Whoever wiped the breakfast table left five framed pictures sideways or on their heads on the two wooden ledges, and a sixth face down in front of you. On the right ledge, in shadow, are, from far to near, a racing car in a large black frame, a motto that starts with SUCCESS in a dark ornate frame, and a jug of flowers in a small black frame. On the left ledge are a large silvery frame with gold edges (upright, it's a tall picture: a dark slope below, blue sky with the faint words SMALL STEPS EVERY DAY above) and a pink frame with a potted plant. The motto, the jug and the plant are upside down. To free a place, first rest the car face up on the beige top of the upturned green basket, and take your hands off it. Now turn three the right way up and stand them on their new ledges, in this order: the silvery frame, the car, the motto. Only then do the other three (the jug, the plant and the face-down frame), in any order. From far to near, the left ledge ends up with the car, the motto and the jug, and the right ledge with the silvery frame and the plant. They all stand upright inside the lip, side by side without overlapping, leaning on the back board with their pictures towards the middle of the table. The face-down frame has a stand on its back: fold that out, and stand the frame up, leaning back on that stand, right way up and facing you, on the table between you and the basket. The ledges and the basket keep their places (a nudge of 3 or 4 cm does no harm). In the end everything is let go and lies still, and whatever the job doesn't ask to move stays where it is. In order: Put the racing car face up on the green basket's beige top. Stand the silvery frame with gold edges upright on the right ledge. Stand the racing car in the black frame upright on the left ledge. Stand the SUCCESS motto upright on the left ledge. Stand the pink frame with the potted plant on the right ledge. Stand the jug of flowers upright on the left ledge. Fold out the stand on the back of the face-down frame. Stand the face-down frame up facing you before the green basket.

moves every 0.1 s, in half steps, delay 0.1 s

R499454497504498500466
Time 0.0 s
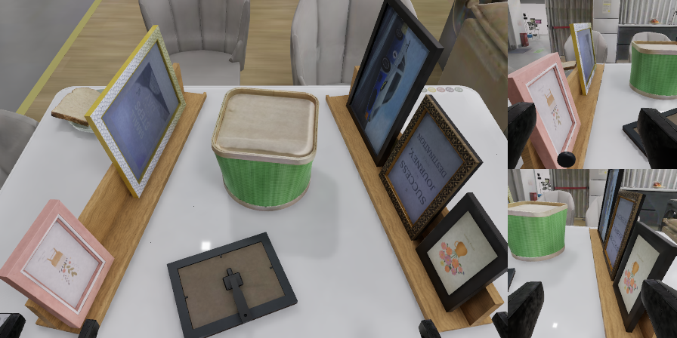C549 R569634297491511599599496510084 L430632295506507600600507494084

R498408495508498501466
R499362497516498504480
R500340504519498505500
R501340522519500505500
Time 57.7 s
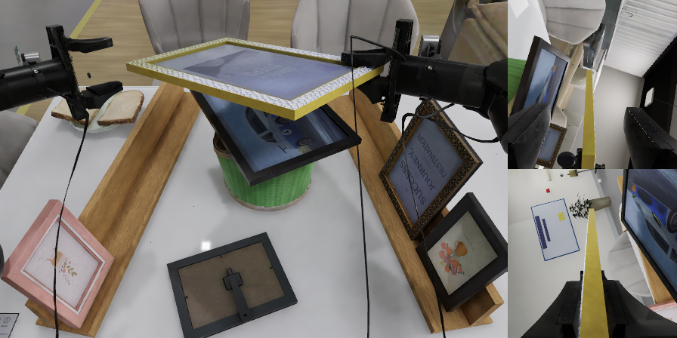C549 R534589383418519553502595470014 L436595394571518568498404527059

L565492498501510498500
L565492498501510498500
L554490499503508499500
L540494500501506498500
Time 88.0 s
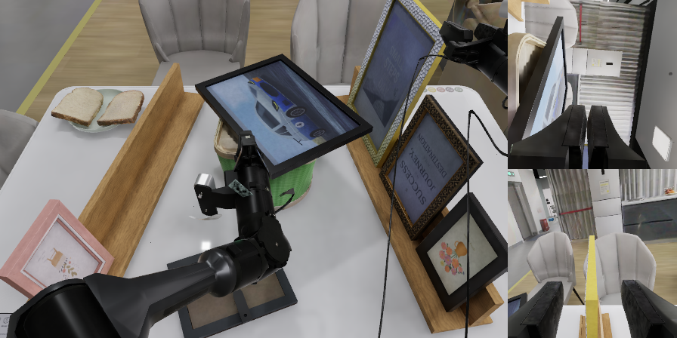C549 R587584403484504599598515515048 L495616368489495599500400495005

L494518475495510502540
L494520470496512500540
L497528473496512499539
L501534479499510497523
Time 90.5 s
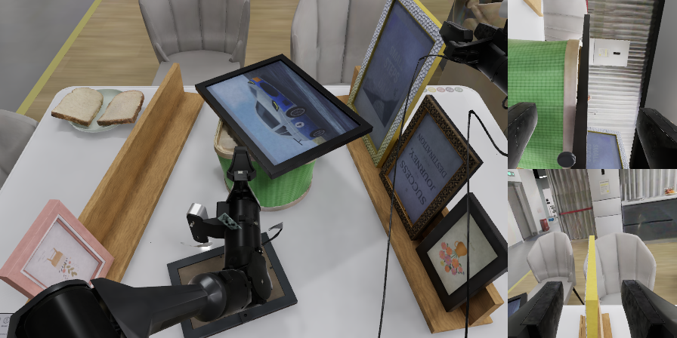C549 R587584403484504599598515515048 L493630362497498600501400498082

hold
hold
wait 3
L505494504
L510490508500496500500
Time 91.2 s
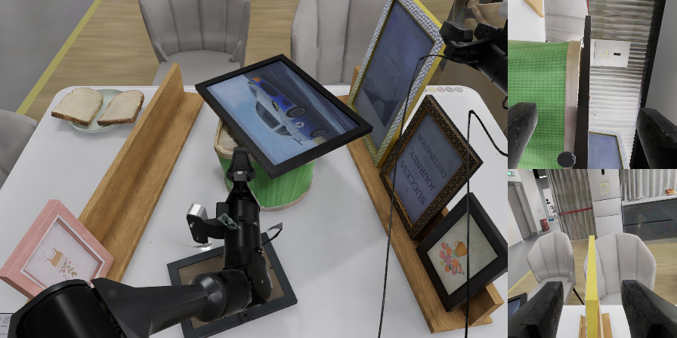C549 R587584403484504599598515515048 L493630363496498600501400498082

L520490514
L530492517500494500500
L535496521
L535498519499496502500
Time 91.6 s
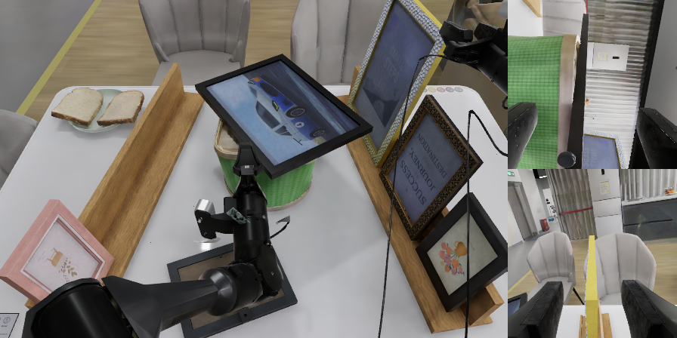C549 R587584403484504599598515515048 L496629365493498600500400498082

L525498513
L523498513
L521498512499498502500
L524496511
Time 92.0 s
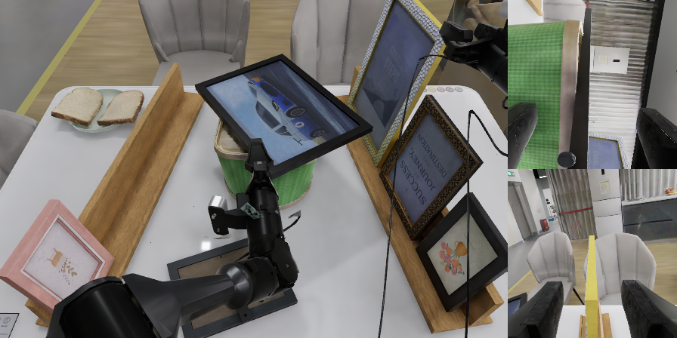C549 R587584403484504599598515515048 L499630368490498600500400498082

L519496507
L519494507
L519494507
L519494507502502501500
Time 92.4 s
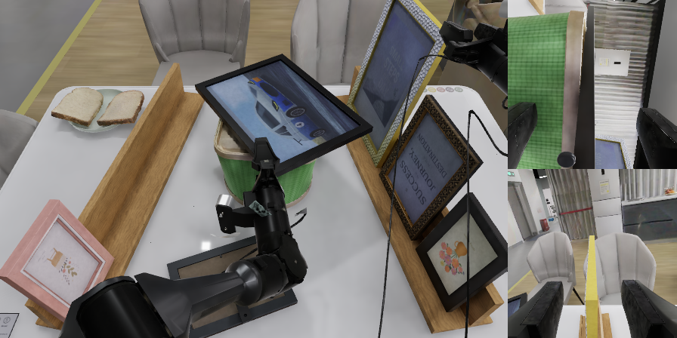C549 R587584403484504599598515515048 L502631369489499599501400499082

L517492506
L517492506
L514490503
L510488502
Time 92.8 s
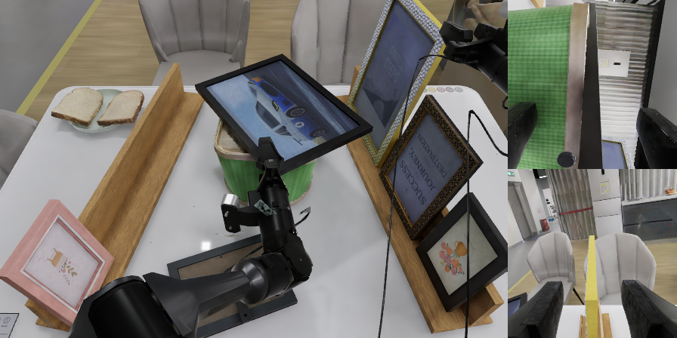C549 R587584403484504599598515515048 L503632370488499599501400499082

L508486501
L508486501
L509486499
L509486499
L508488501
L506488500
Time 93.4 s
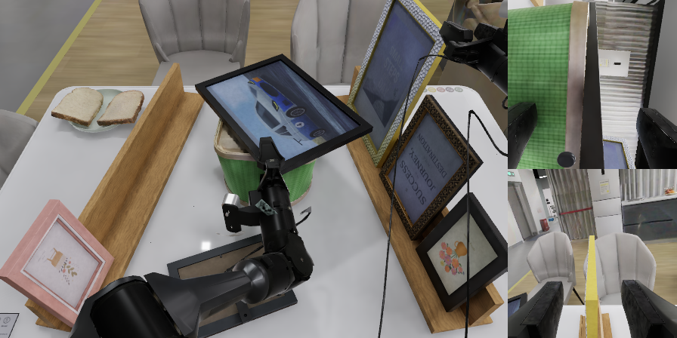C549 R587584403484504599598515515048 L504632371488498599501400499082

L506490500
L506492500
L506496500
L504498500
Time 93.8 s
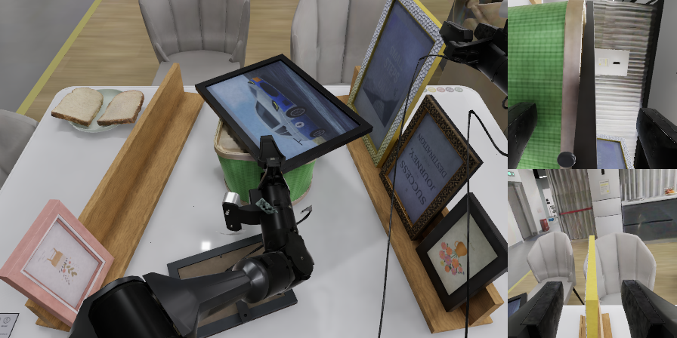C549 R587584403484504599598515515048 L504631371488498599501400498082

hold
hold
hold
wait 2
L500502500500498500460
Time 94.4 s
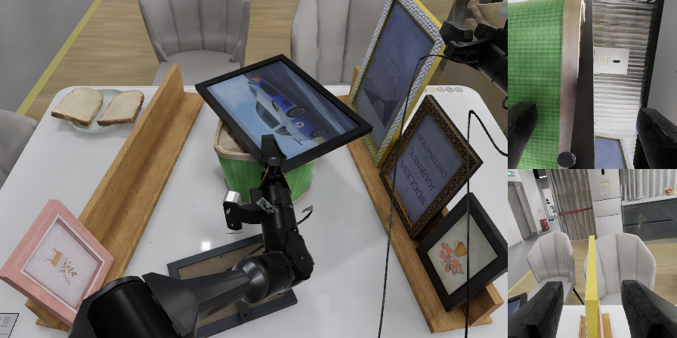C549 R587584403484504599598515515048 L504630371489498599501400498082

L500502500500498500460
L500500500500498500460
L497502501500498500460
L497504501499498502464
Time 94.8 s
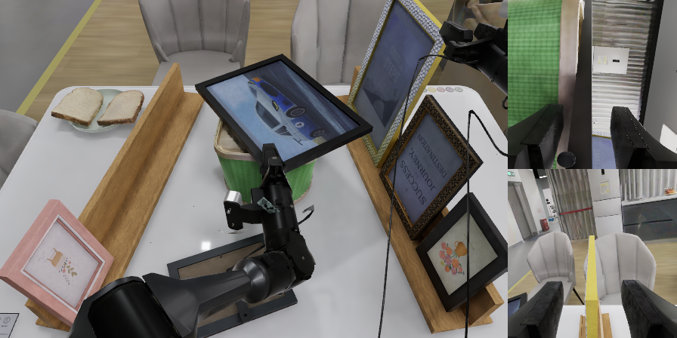C549 R587584403484504599598515515048 L505630370490498599501400498028

L496504500498498499481
L496500500500498500486
L496500500500498500486
L496498500500498500486
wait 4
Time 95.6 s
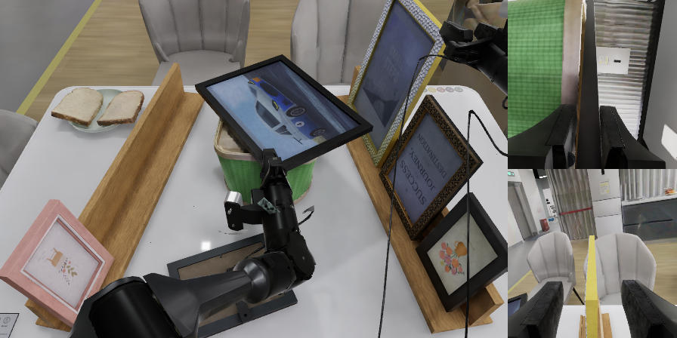C549 R587584403484504599598515515048 L505631370489499599501400499015

hold
R500522489488496498500 L497490501499500502490
R500544477477492498500 L497484501
R504556461467490496500 L499462502499500504490
R506558449463490495500 L502442501
R509554441460492494500 L493420508501502509490
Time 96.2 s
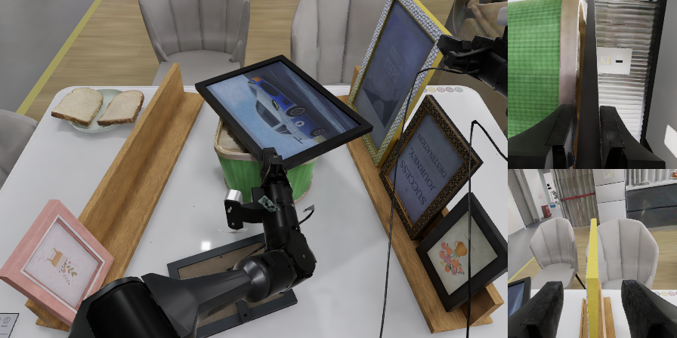C549 R587590399480515597597516517048 L505630370489500599503400501015

R511554440460494494500 L482402515506506513490
R514552443460496494500 L468392524508508518490
R517550447459498496500 L457384529512508519490
R517542459467502496500 L459396525513508516490
